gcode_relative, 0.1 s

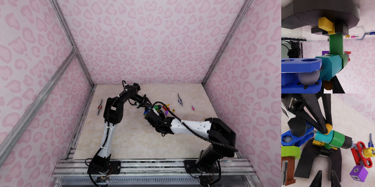R 306 -41 122, 79 -2 -61, 29 -87 39, 15. L 394 -10 115, -31 -86 -41, 94 -35 3, 14. Camera -133 67 872, 66 0 -75, -1 -100 -1

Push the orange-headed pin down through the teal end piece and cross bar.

T1 G91 G1 X0.0 Y0.0 Z0.0 A0.0 B0.0 C0.0 S13.7
T2 G91 G1 X2.0 Y1.7 Z1.0 A0.0 B0.0 C0.0 S0.0
